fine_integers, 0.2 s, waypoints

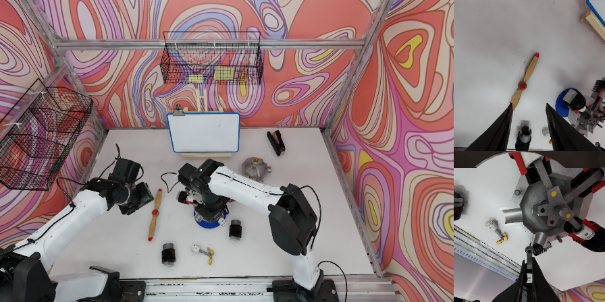R 215 -22 124, -3 -6 -100, 76 -65 2, 7. L 271 233 125, 36 -10 -93, 45 -85 27, 48. Camera -124 -58 881, 64 0 -77, -1 -100 0
21467,-2174,12356,28149,12896,-785,725,27103,23254,12502,28096,7521,4880,4764

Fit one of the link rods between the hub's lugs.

22782,-2324,12315,28892,11725,-812,0,27097,23224,12531,28095,7520,4880,4756
